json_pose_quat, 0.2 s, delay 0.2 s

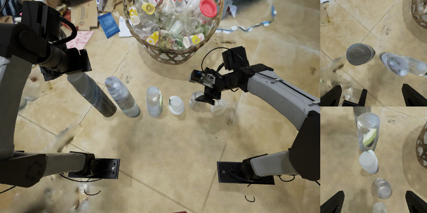R 321 -130 311, 20 60 -77, 98 -16 12, 92. L 303 313 482, 39 16 -91, 30 -95 -4, 92. Camera -10 -7 920, 38 6 -92, 3 -100 -5
{"right": {"position": [0.321, -0.130, 0.311], "rotation": [0.171, -0.705, -0.623, -0.292], "gripper": 0.092}, "left": {"position": [0.303, 0.313, 0.482], "rotation": [0.052, -0.966, -0.143, -0.207], "gripper": 0.092}}

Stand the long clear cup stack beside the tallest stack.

{"right": {"position": [0.321, -0.129, 0.311]}, "left": {"position": [0.298, 0.307, 0.496], "rotation": [0.028, -0.966, -0.133, -0.221]}}
